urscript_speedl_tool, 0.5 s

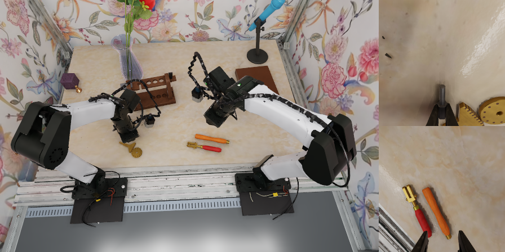R 73 688 401, -26 95 19, 60 0 80, 33. L -251 814 384, 1 100 0, 47 0 -89, 10. Camera 829, -1 88 47, 100 1 0

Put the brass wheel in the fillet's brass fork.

speedl(in_tool([0.000, 0.000, 0.000, 0.00, 0.00, 0.00]), a=5) # right
rq_move(164) # right
speedl(in_tool([0.020, -0.001, -0.045, -0.02, -0.01, 0.51]), a=5) # left
rq_move(255) # left
